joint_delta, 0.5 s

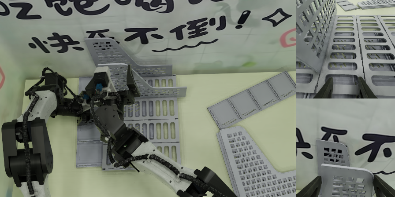R joints 45 107 69 34 48 -10, 451 50 252, 100 -4 -4, -3 -98 21, 84. L joints 3 135 91 -51 64 96, 419 100 26, 0 -90 -43, -100 0 0, 40. Camera 56 -22 1050, 36 -2 -93, -5 -100 0

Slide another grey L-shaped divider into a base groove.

R517535531525508509486 L501508499502460500499
